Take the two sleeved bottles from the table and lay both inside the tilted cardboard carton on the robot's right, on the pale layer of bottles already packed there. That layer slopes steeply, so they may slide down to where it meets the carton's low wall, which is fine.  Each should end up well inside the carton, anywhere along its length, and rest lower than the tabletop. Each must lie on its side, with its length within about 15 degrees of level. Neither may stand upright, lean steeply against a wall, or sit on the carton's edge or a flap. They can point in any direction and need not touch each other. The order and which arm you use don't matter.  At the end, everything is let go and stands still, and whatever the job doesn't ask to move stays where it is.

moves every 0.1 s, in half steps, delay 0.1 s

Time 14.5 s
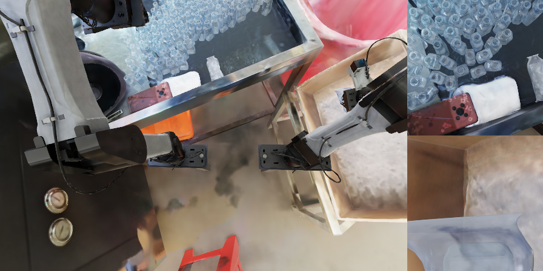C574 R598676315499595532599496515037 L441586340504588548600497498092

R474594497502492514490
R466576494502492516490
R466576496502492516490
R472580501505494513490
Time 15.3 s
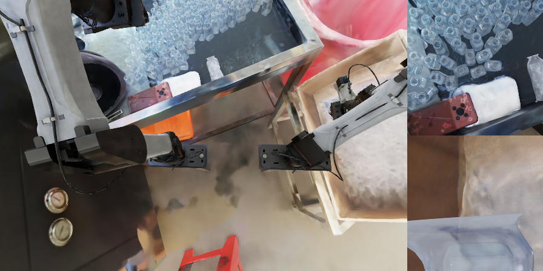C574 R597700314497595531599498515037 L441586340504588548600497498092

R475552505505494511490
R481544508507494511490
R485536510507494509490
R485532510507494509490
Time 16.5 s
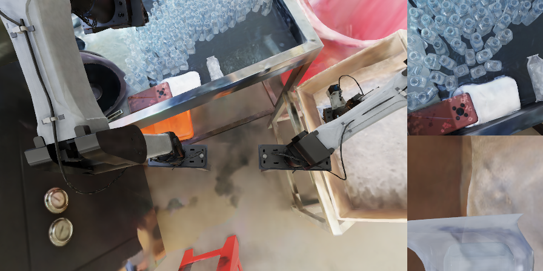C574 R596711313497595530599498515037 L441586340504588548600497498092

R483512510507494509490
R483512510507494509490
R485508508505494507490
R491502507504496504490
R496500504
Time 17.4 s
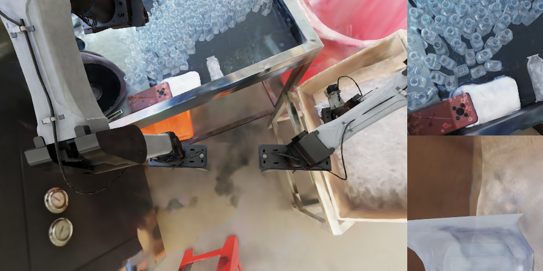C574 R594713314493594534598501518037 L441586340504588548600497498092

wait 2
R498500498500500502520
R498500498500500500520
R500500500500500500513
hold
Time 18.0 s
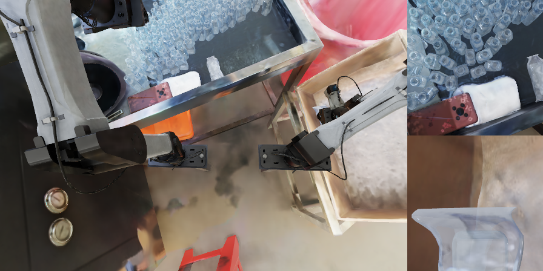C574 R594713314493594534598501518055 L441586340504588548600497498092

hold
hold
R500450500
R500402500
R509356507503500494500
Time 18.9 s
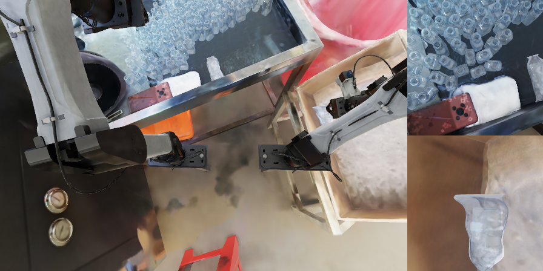C574 R592683313488595530598507518056 L441586340504588548600497498092

R504348519507500489500
R493348527510502487500
R478352532510502487500
R452366535507504489500
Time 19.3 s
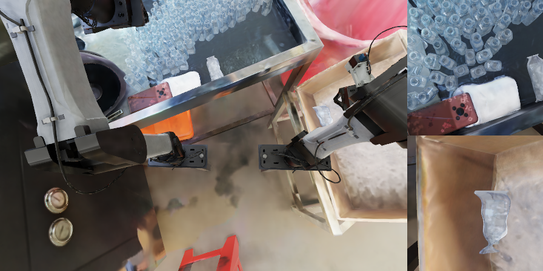C574 R587659314488594531598506520056 L441586340504588548600497498092

R435376537507504489500
R432404532505506491500
R438428527503510492500
R441446521501512494500
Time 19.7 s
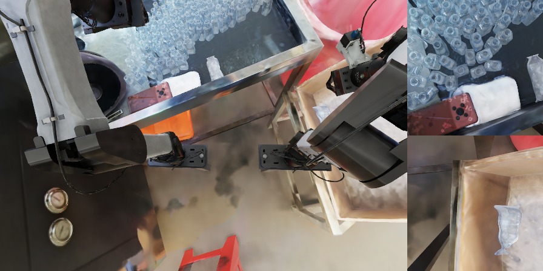C574 R574644319488594532597504525056 L441586340504588548600497498092

R460458517501514494500
R457464519503514492505
R449468520503512492505
R435468521505510493500
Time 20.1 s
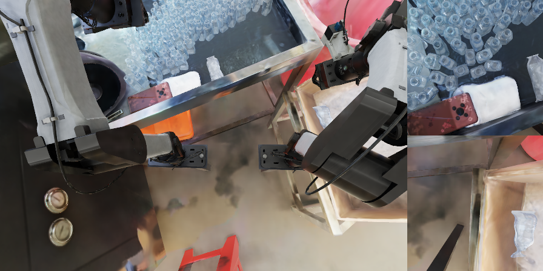C574 R563640322488594531597504525060 L441586340504588548600497498092

R452474515503512494500
R452482515503514494500
R444488516501514494500
R433486520503514494500
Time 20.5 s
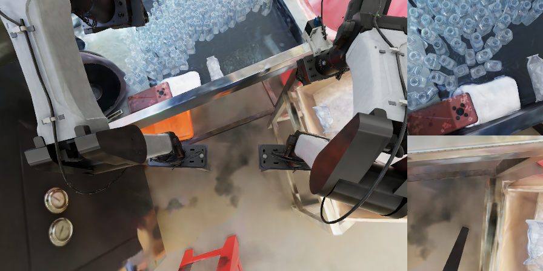C574 R549638324488595529596504528060 L441586340504588548600497498092

R454486519507516495500
R455486521507518495500
R447488524507516495500
R434490529507514495500
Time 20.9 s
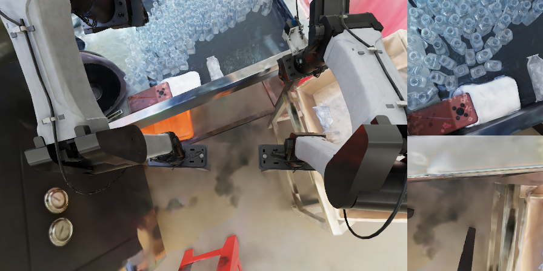C574 R539638325488595528596504528060 L441586340504588548600497498092

R452490529509516495500
R452488533509516495505
R443486536511514495505
R431486538510512497500
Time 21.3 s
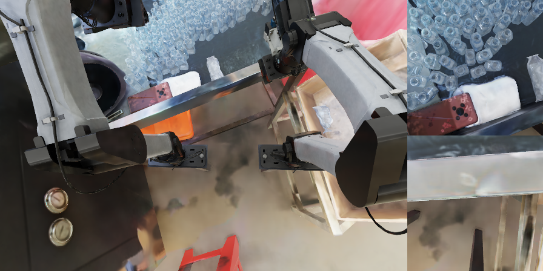C574 R528640328489596528596502528064 L441586340504588548600497498092

R448486532508514497500
R448484534510516497500
R439484537510514497500
R425484540512512497500
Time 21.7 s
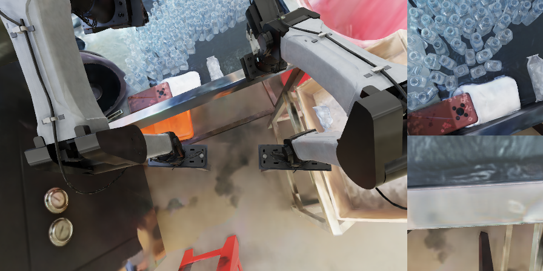C574 R517640330490596527596502528064 L441586340504588548600497498092

R443486536512512497500
R443484536512512499500
R437484537512512499500
R423484539512510499500
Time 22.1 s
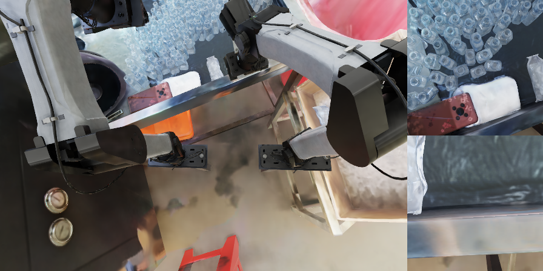C574 R505641333491596527596501528064 L441586340504588548600497498092

R438486535510510499500
R448484534512510499500
R456484531512510499500
R459484527512508499500
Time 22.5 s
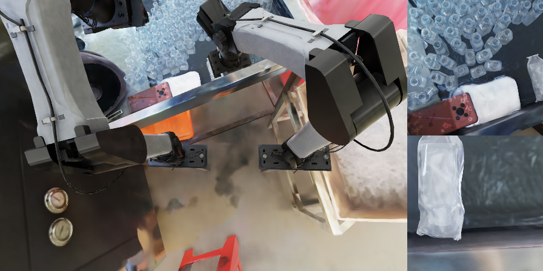C574 R495641336492596527596500528064 L441586340504588548600497498092

R465486526510508499500
R471484525510508499500
R475484523510508499500
R480484520510508499500
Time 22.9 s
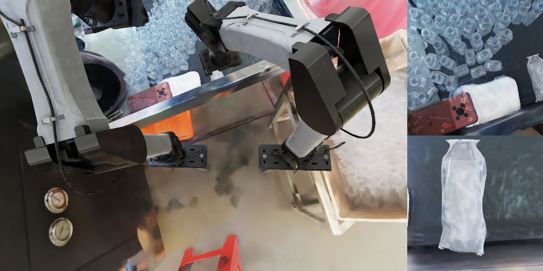C574 R489641338491596528596501527064 L441586340504588548600497498092

R482486518510506497500
R484486518508506497500
R484486518508506497500
R488486517508506499500
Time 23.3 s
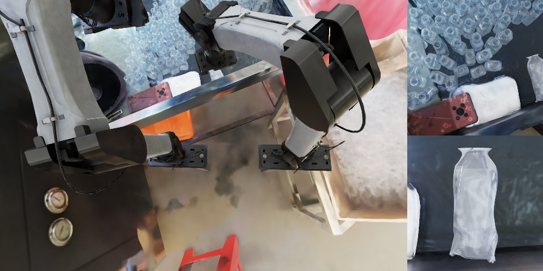C574 R487641339492596528596501527064 L441586340504588548600497498092

R492486513510506499500
R496486514510506499500
R496486514508506497500
R498486514508506497500
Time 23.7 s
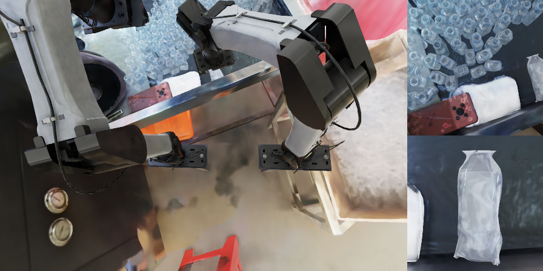C574 R486642339492596528596501527064 L441586340504588548600497498092

R498486514510506497500
R501488510508504499500
R501490508506504499500
R499492506
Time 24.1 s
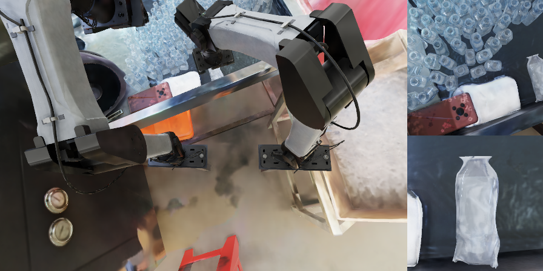C574 R486641340494595531597498525064 L441586340504588548600497498092

R497492506
R498496502
hold
hold
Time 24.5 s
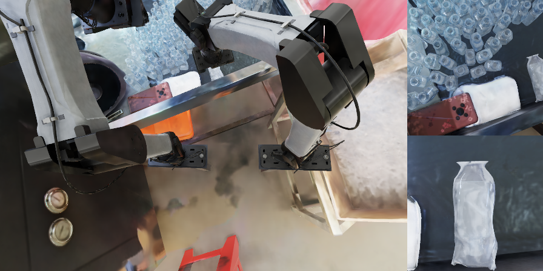C574 R486640341494594532597498524064 L441586340504588548600497498092

hold
R494524513
R491552527
R497560522
R507578513491498493500
R511578513493498495500
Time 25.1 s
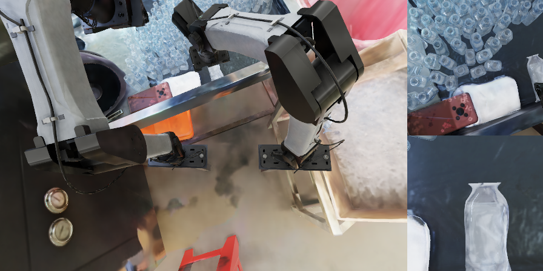C574 R481645346491593536597500524064 L441586340504588548600497498092

R517582512491498493500
R525570497487498490500
R523564493489496493500
R519558494491496495500
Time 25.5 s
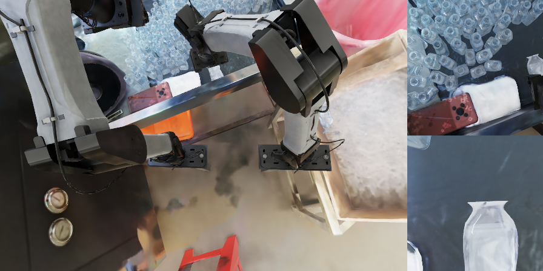C574 R481651349491593537597500524064 L441586340504588548600497498092

R521562494489498493500
R521562490487498492500
R521556490489498495500
R521550490491498495500
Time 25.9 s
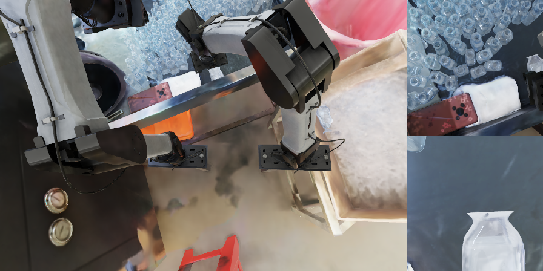C574 R480656351491593537597500524064 L441586340504588548600497498092

R521550488489496495500
R521554488489496493500
R522552486489496495500
R522546484489498495500
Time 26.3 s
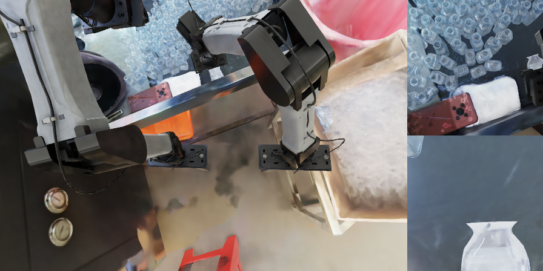C574 R480658352491592537597500524064 L441586340504588548600497498092

R524540483489498495500
R522536482489498495500
R522536482489498495500
R522536482489498495500
R522536482489498495500
